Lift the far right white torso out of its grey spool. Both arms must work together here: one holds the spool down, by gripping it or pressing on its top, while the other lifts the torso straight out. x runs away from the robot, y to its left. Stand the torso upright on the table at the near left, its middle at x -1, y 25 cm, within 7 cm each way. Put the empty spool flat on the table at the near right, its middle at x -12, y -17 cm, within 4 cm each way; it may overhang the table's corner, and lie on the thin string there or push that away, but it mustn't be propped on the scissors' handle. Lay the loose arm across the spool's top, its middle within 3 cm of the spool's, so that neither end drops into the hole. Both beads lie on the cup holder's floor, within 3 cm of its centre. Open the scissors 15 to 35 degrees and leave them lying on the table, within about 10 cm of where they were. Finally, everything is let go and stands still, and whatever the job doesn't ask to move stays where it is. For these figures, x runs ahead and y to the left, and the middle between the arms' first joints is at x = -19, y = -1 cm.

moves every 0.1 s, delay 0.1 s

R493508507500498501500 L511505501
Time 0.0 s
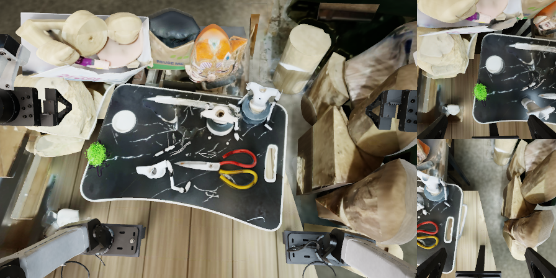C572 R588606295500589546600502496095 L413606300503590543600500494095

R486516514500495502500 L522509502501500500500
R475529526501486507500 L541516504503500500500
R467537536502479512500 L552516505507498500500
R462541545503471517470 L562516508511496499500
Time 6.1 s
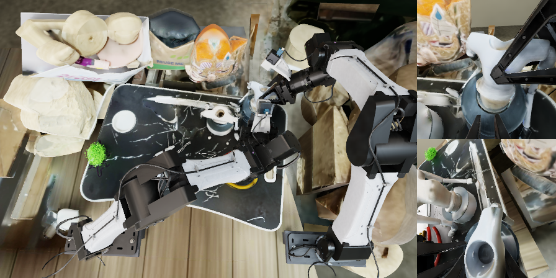C572 R536660334421561498533545583037 L531667322502543590600505495018

R501478505 L497529491492504506500
R501475505 L497529491492504506500
R500472504 L496529491492504506500
R500470503 L496529491492504506500
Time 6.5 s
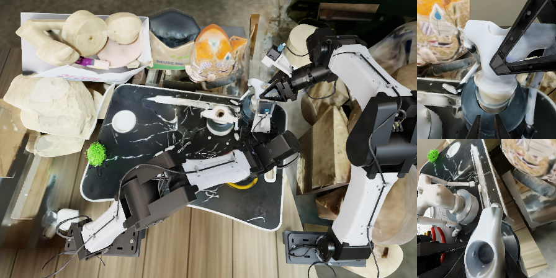C572 R537656335421562497533545583037 L532667322503543590600505495018

R500469503 L496529491492504506500
R500470502 L496529491492504506500
R499479499 L496528491493504506500
R499489495 L495529491493504506500
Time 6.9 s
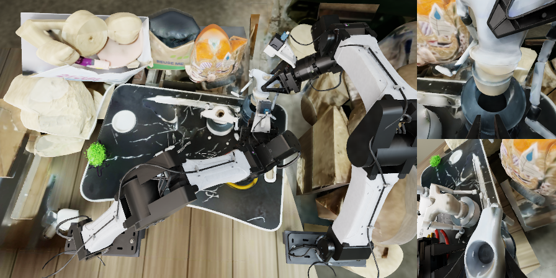C572 R537648337422562500533541585037 L532667322503543590600505495018

R499496494497499501490 L495529491493504506500
R500498495497499501490 L495528491492504506500
R499497496 L495528491492504506500
R499498496 L495528490492504507500
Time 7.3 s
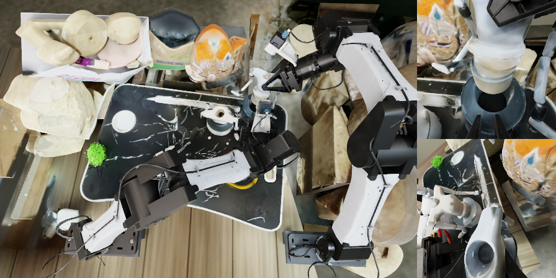C572 R537647336422562500533542585037 L532667322503543590600504494018

R499498498 L495529490492504507500
L495528491492504506500
L495528491492504506500
R499502500 L495529491492504507500
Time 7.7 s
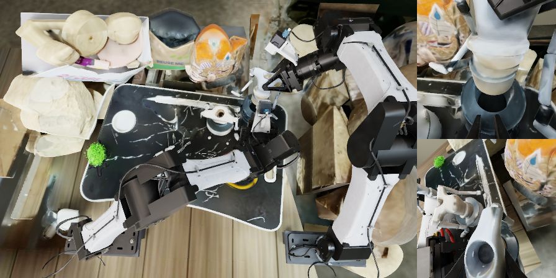C572 R537645336422562499532542585037 L532667322503543590600504494018

R499503500 L495528490492504507500
R499503500 L495528490492504506500
R499503500 L495529490492504506500
R499503500 L495529490492504506500
R499503500 L495529490492504507500
R499503500 L495528490492504506500
R499503500 L495528491492504506500
R499503500 L495529491492504507500
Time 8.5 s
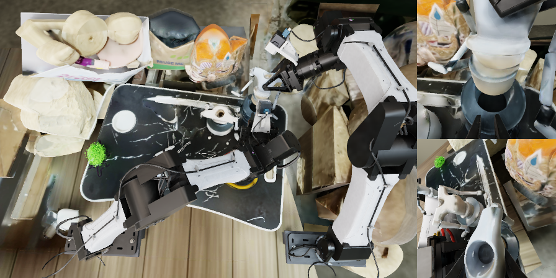C572 R537645336422562499532543585037 L532667322503543590600504494018

R499503500 L495529490492504506500
R500504500 L495528491492504506500
R500503500 L495528490492504506500
R500503500 L495529490492504507500
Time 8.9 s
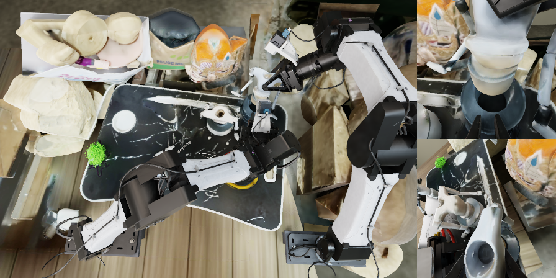C572 R536645336421562498532543585037 L532667322503543590600504494018

L495528491492504506500
L495528490492504506500
L495528490492504506500
L495528490492504507500
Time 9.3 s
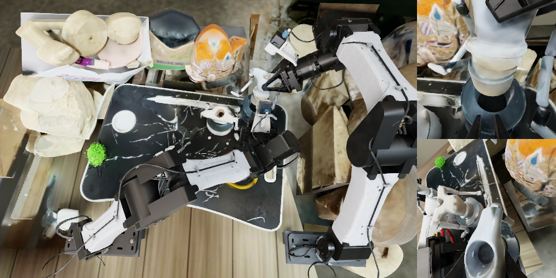C572 R536646336421561498532543584037 L532667322503543590600504494018

L495528490492504507500
L498517494495502503500
L500506496498501500500
L501497492498501499500
L501488487499500498500
L499480474
L497471462
R496488500 L491467447497501499500
R491477499 L485463441496500498500
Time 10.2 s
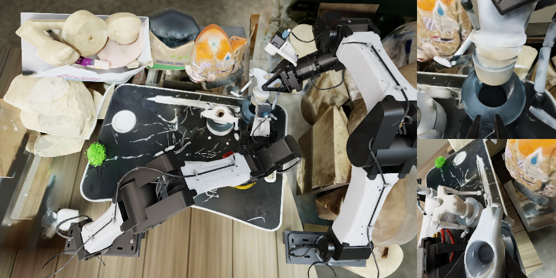C572 R536646336421561498532543584037 L531667317503546589600506494018

R478459498 L470454449494498495500
R467446496 L460443461494496492500
R450443490499502500490 L441436474490495490500
R442445485498505500490 L430435480487495490500
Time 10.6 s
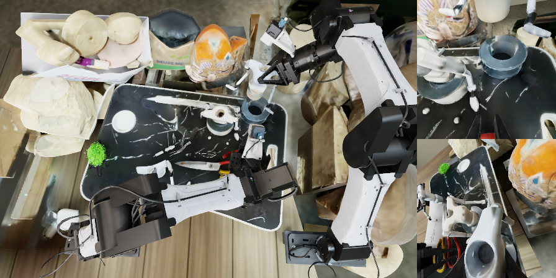C572 R530636337421561499531542585037 L521664299501557582599512490018

R437452481497513501490 L421438489483495492500
R435450483500519501490 L417442498481495493500
R435453485503527501490 L415449503480496495500
R433456493506533502490 L414455502480499497500
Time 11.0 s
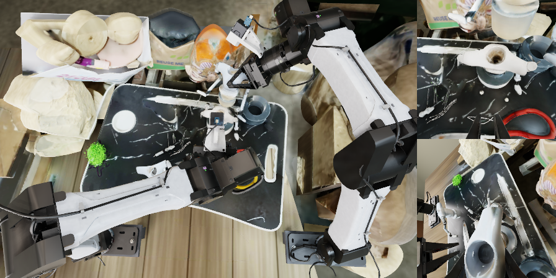C572 R508628327421561497536550578037 L496649297499572569600505495017

R433467496507539502490 L414459501481501498500
R433472501507543504490 L415460500483503499500
R434475502508546505490 L416462500487505499500
R437474503509549507490 L417462500490507499500
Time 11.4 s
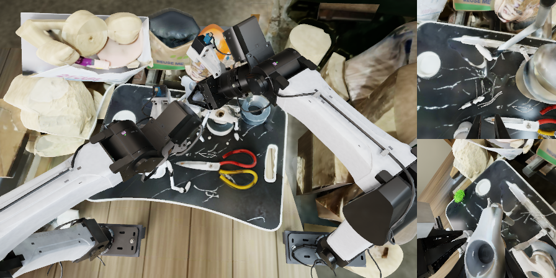C572 R484628314426566514557551565037 L466640300496587550600503502017

R441474501510550508490 L419461502496508499500
R444475499511549509490 L421458504501509498500
R448482497511547510490 L423455504506510498500
R450492496509544509490 L423454505509511499500
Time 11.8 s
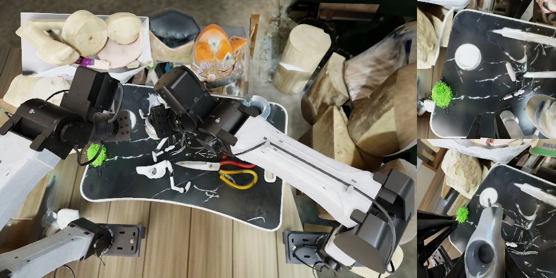C572 R462630302436567537576548544037 L437634301496593536600502505017

R454498492509539509490 L425456503510512500500
R457496487510534510490 L427458502511513501500
R462497479510527510490 L439463501511513502500
R465498475510521510490 L449469501510513504500
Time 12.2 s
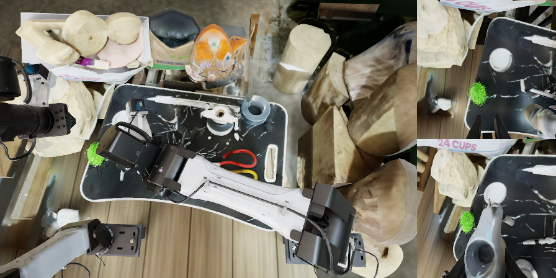C572 R444640290448567552585547525037 L408627301500593537600497508017

R473504470510517509490 L467474501509513505500
R477507468510515509490 L478475502510511505500
R485508475510513510490 L490476503510509505500
R491509481509512510490 L495477504510506506500
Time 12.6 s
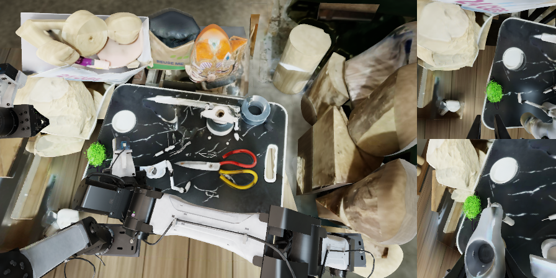C572 R435650274451567556586546520037 L397625300505593537600495501017

R498508496509512509490 L498477505510504506500
R498504505509511509490 L497478506509503506500
R498497513509511509490 L496478506509502506500
R497494514509510509490 L496477506509501506500
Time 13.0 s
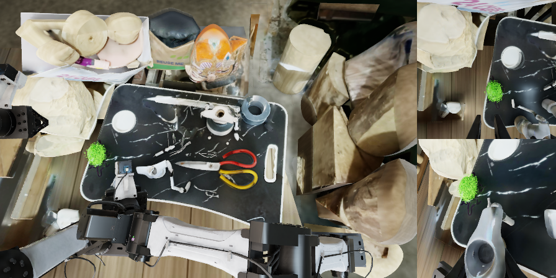C572 R434659265451566557586547519037 L397625300506593537600494497017

R499497514508509507490 L496480505509501506500
R500501514508508505490 L497485503507500505500
R501500513507507504490 L498489502505500504500
R502499512507507503490 L498494502503500502500
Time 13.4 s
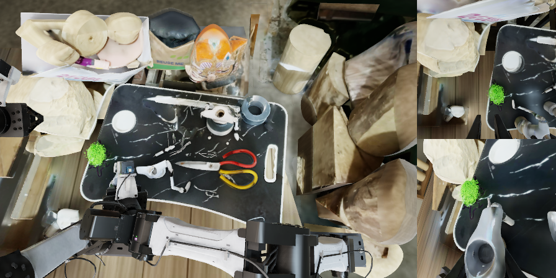C572 R433660266450562560584551517037 L396621300504590542600498495017

R504498512506507502490 L497498502
R504498511506507501490 L498501501
R504498511506506501490
R504498511506506501490
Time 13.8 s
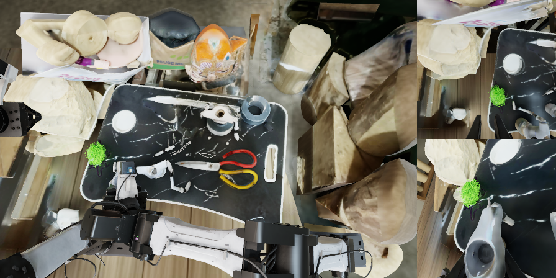C572 R433661267449561560583552517037 L396619301503590544600500495017

R504498511506506500490
R504497508505505500490
R504497506504504500490
R503497504502503500490
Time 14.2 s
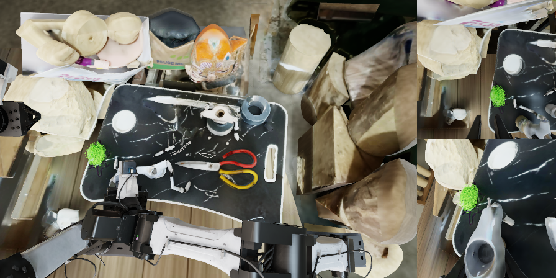C572 R433661268451559564584552516037 L396619301502589545600500495017

R502496503
R500496501
R499497500
R499497500
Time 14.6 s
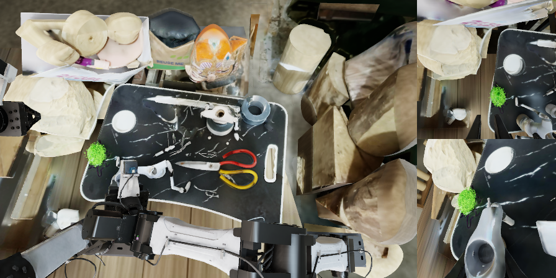C572 R434661269453558566584552515037 L396619301502589545600500495017

R499496500
R498497500
R498497500
R498497500
R498497499
R498497499
R498497499
R498497500
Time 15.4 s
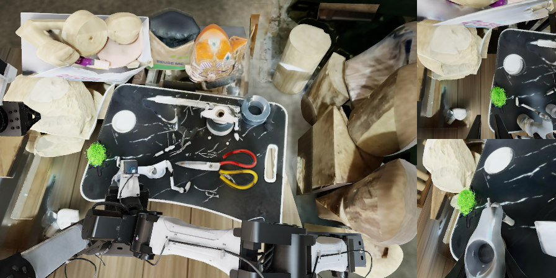C572 R434661269453558566585551515037 L396619301502589545600500495017

R498497500
R498497500
R498497500
R498497500500499501530
R498497499500499501530
R498497499500499501522
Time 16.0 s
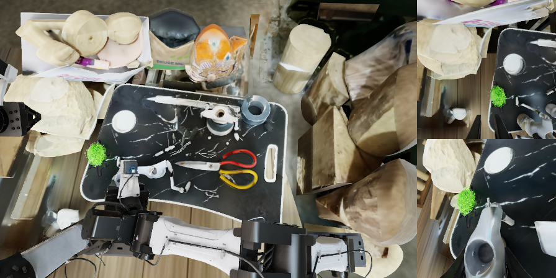C572 R434661269453558566585551515054 L396620301502590544600500495017

R499499499
hold
hold
R507491496
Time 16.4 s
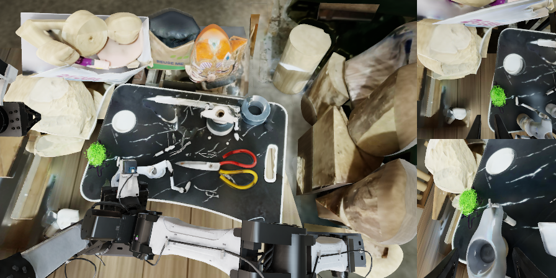C572 R433660269452558566584552515065 L396620301502590544600500495017

R513482493
R523469490
R529456488
R536449492499498499500
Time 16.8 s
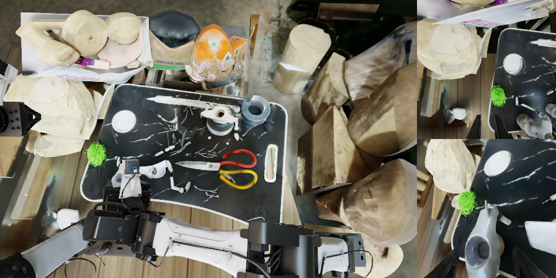C572 R437657269453558566584551515065 L396620301502590544600500495017

R540450498498498497500
R552459513497496492480
R560467522495493487480
R570478535494492483489
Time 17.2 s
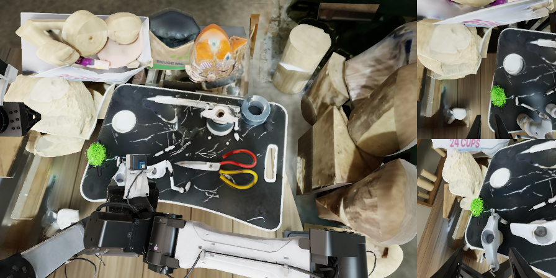C572 R447639268450558564583553517051 L396620301502590544600500495017

R572484539493490482500
R572493536492486480500
R570500534490484479500
R569507532489482478500
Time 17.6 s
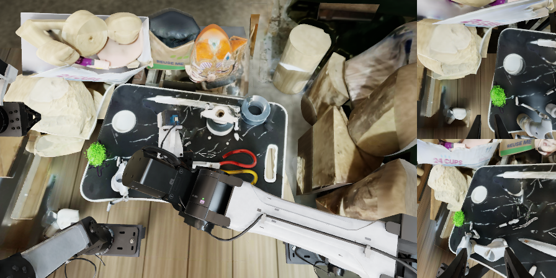C572 R468629285455567559588543518046 L396620301502590544600500495017

R568510531488481478500
R566510530488480479500
R563506530489479481500
R561510530489479482500
